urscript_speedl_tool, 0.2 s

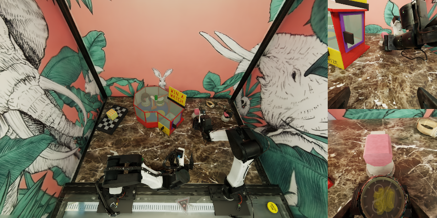R 273 827 581, 1 54 84, 100 2 -2, 68. L 120 749 301, 36 17 92, 93 -15 -34, 91. Camera 874, 1 76 65, 100 -1 0

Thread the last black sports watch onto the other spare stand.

speedl(in_tool([0.001, 0.000, 0.004, 0.02, 0.00, 0.01]), a=5) # right
rq_move(95) # right
speedl(in_tool([0.000, 0.000, 0.000, 0.00, 0.00, 0.00]), a=5) # left
rq_move(1) # left
